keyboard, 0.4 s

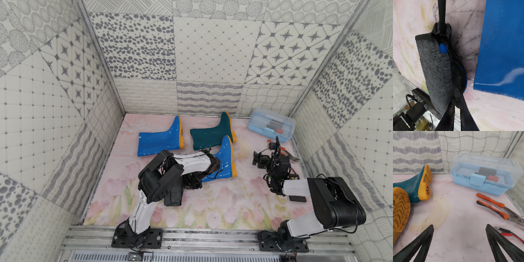R 396 779 496, 6 41 91, 100 -1 -6, 92. L -29 825 326, -46 89 -6, 89 46 6, 9. Camera 874, 3 77 64, 100 -4 0

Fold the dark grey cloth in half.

L> d4 f2 x2
